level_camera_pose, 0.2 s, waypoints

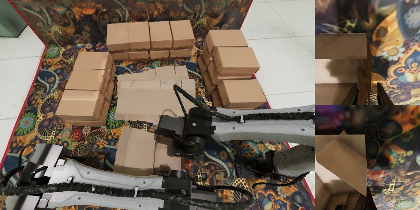R 96 558 78, -1 98 -18, 100 0 -7, 2. L 21 568 -35, -6 100 0, -5 -1 -100, 30. Camera 617, -1 89 45, 100 1 0
R524640270499598482600500493002 L505642241494600500495499400030

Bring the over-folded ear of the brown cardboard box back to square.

R524640269499598482600500493000 L506640241497600500495499400024
